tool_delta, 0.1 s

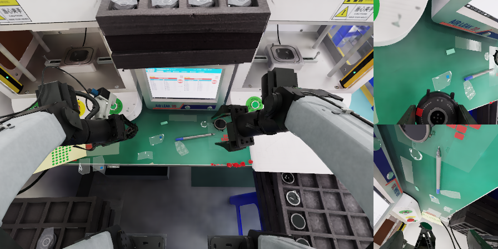R 88 435 237, -60 76 25, 14 41 -90, 69. L -170 456 249, 45 77 45, 87 -50 0, 45. Camera 548, 0 86 51, 100 0 0

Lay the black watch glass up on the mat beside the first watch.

R478499492501481512501 L493544499480501490493
